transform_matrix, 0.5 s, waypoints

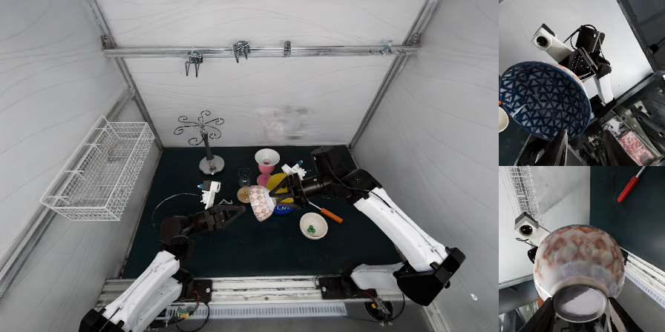R 194 -23 343, -5 90 -42, -1 -42 -91, 50. L 154 88 343, 14 -95 29, -58 16 80, 34. Camera -131 64 888, 64 -1 -77, -2 -100 0
right matrix: 0.998 -0.009 -0.055 0.194 0.046 -0.424 0.905 -0.023 -0.032 -0.906 -0.422 0.343; gripper: 0.050
left matrix: 0.805 -0.577 0.141 0.154 0.278 0.156 -0.948 0.088 0.525 0.802 0.286 0.343; gripper: 0.034

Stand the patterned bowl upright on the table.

right matrix: 0.998 -0.011 -0.055 0.195 0.045 -0.425 0.904 -0.023 -0.033 -0.905 -0.424 0.342; gripper: 0.040
left matrix: 0.797 -0.586 0.147 0.160 0.285 0.150 -0.947 0.050 0.532 0.796 0.287 0.357
